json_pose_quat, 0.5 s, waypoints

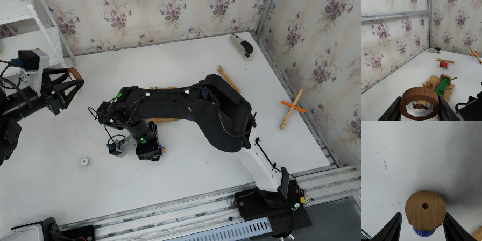R 215 8 31, -5 -18 -98, 100 0 -5, 57. L 336 170 279, 59 -80 -12, -81 -59 -7, 47. Camera -115 -8 712, 52 -12 -84, -21 -98 0
{"right": {"position": [0.215, 0.008, 0.031], "rotation": [0.047, 0.704, 0.704, -0.084], "gripper": 0.057}, "left": {"position": [0.336, 0.170, 0.279], "rotation": [0.277, 0.657, -0.361, 0.601], "gripper": 0.047}}

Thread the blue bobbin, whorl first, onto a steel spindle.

{"right": {"position": [0.218, 0.009, 0.030], "rotation": [0.042, 0.708, 0.701, -0.077]}, "left": {"gripper": 0.002}}
